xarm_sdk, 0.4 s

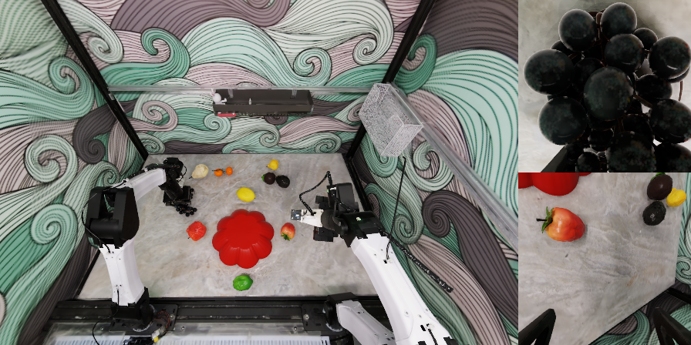R 269 -264 177, 52 11 -85, 85 -12 51, 94. L 417 282 23, 7 -1 -100, 15 -99 2, 60. Camera -57 -62 799, 65 0 -76, 0 -100 0
right.set_servo_cartesian([268.7, -263.8, 176.7, 149.0, -8.8, 87.2])
right.set_gripper_position(848)
left.set_servo_cartesian([416.8, 281.6, 22.8, 179.1, -3.7, 8.9])
left.set_gripper_position(543)

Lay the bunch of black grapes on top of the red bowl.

right.set_servo_cartesian([268.6, -263.9, 176.6, 149.1, -8.8, 87.2])
right.set_gripper_position(850)
left.set_servo_cartesian([405.1, 282.4, 44.5, 179.6, -0.9, 9.5])
left.set_gripper_position(507)
